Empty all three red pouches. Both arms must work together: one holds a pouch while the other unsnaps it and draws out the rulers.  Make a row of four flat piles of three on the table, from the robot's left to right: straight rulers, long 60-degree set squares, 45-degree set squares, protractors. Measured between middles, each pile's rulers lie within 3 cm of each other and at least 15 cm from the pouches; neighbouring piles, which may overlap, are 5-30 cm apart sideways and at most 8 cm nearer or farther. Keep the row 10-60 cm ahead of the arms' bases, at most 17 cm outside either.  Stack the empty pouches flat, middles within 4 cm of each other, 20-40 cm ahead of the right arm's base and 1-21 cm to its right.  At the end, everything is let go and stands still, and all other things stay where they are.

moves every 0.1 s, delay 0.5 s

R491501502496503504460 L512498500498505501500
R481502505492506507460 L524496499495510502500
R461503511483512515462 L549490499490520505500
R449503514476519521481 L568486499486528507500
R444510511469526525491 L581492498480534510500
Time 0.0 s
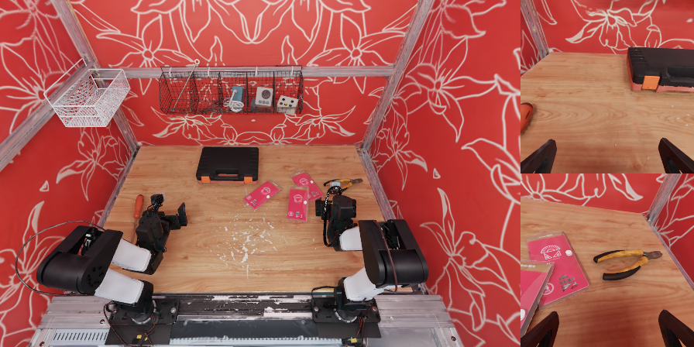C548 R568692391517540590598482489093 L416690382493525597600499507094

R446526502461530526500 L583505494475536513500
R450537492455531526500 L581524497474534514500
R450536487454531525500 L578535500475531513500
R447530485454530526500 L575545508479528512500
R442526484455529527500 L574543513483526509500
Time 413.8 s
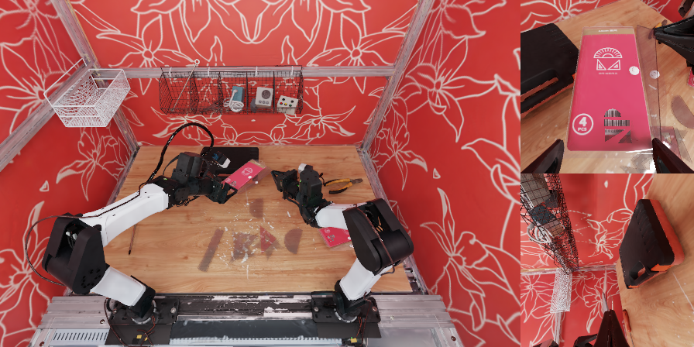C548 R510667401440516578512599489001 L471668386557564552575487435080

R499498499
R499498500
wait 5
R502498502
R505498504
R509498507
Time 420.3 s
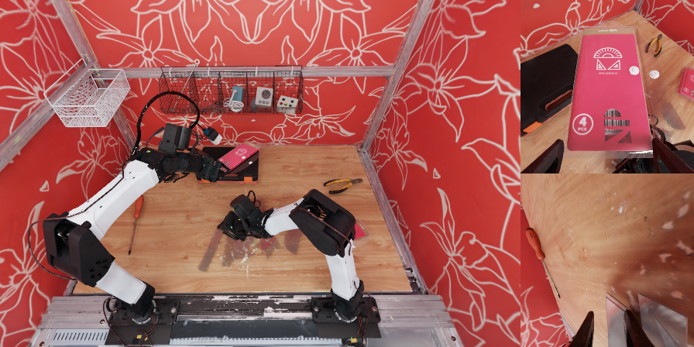C548 R462707365429567524563574478029 L467648391557565551575487435080

hold
hold
hold
R504500498 L489504498500497500490
R508500497 L477506496500495500490
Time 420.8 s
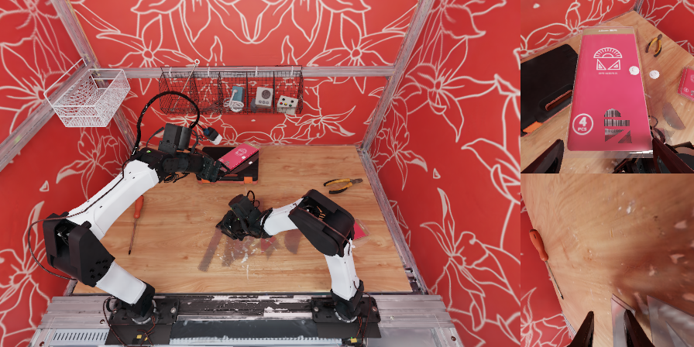C548 R461706366429566525562575478029 L467648391557565551575487435080

R517494493 L453510490500491500490
R526489490 L437505485503488499490
R531472490500499499500 L426502481505486499490
R532456495501498498500 L426503481507487500490
R536460510499494488540 L427506482506488500490
R541474518495490476540 L428511482505489501490
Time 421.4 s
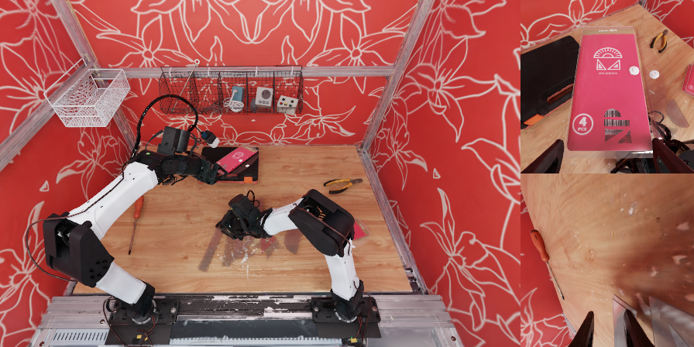C548 R461706366429566525562575477029 L462653391554567551577485438080

R545492530491486463529 L437510484504491501490
R552508530487482454509 L447509484504494501490
R560526525482480447505 L471503488503499501490
R569534518479480442500 L489500490503502501490
R569528508479482447500 L502497494503504501490
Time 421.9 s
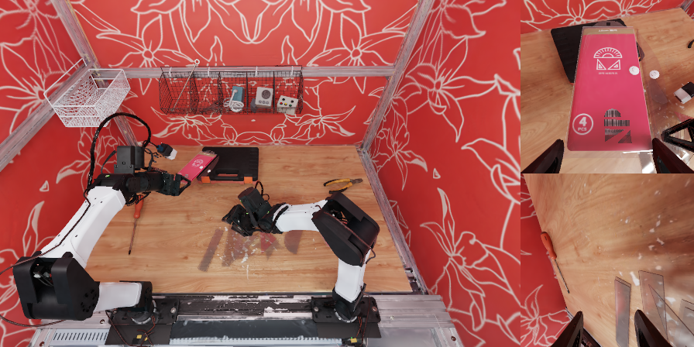C548 R470694368432568526565573478058 L429658384540566563590484460080

R565518501481484453500 L506497494502505500490
R555511487483488465500 L506496496502504500490
R544506481486491475500 L505497496501503500490
R534504477488494484500 L504497496
R525502482491497489500 L504497496
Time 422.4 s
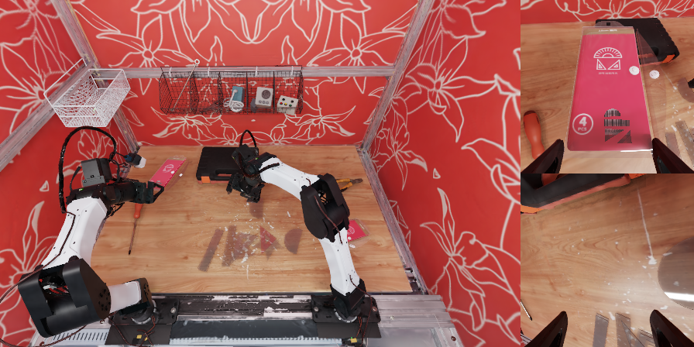C548 R479690393466593516592536487077 L409662380531566569595485472080

R518502487493498493500 L504497497
R515502490494499494500 L503497497
R513502491494499495500 L501499499
R513502491495499495500 L500500499
R511503492495499496500
